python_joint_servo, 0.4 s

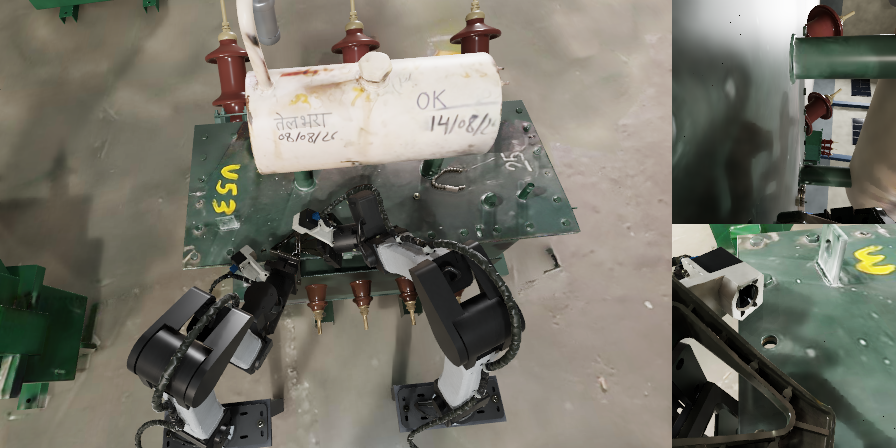R joints 20 111 52 14 -55 -33, 340 41 22, 10 91 -41, 98 -16 -11, 15. L joints -32 111 15 83 -8 -92, 341 50 19, 90 -39 -22, 20 -8 98, 77. Camera 58 -22 803, 38 -2 -92, -10 -100 -1
right.servo_j([0.353, 1.935, 0.906, 0.244, -0.956, -0.568])
right.gripper.move(0.015)
left.servo_j([-0.551, 1.940, 0.268, 1.450, -0.138, -1.603])
left.gripper.move(0.077)

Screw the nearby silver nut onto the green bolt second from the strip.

right.servo_j([0.353, 1.936, 0.905, 0.246, -0.958, -0.567])
right.gripper.move(0.000)
left.servo_j([-0.555, 1.930, 0.246, 1.461, -0.145, -1.606])
left.gripper.move(0.076)
